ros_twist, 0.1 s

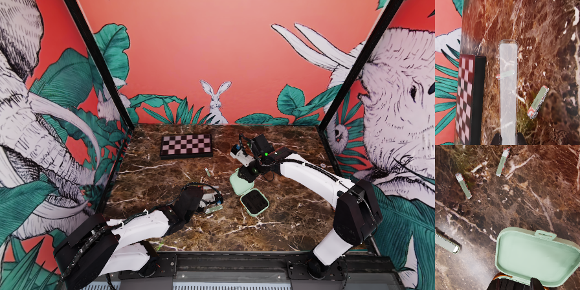R 322 -46 148, 27 42 -87, 75 -66 -8, 22. L 273 123 97, 80 -25 -55, -59 -14 -80, 11. Camera -121 55 880, 63 0 -78, 1 -100 1

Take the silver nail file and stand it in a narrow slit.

right_twist: {linear: {x: -0.006, y: 0.089, z: 0.028}, angular: {x: -0.01, y: 0.22, z: 0.30}}
right_gripper: {position: 0.022}
left_twist: {linear: {x: 0.019, y: -0.039, z: -0.011}, angular: {x: 0.20, y: -0.33, z: -0.35}}
left_gripper: {position: 0.000}
